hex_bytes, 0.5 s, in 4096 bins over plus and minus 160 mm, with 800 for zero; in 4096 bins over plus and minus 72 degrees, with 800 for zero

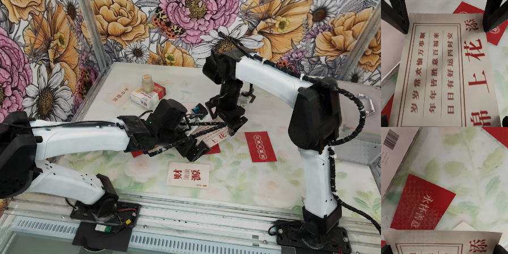R 111 592 525, -4 100 -4, 57 -1 -82, 90. L 24 596 466, 63 65 43, 57 -1 -82, 94. Camera 723, 0 76 66, 100 0 0

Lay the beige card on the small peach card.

8008008008008008001F67DE8098177FE7E97FD031
